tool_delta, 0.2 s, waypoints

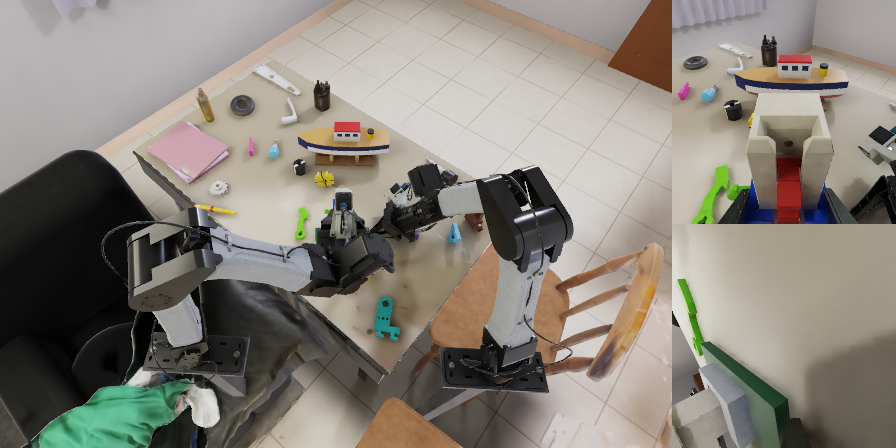R 89 846 498, -75 67 4, 66 75 -7, 0. L 10 703 461, -1 26 97, 100 0 1, 40. Camera 857, 0 85 53, 100 1 0

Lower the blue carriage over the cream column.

L483500504500499502498
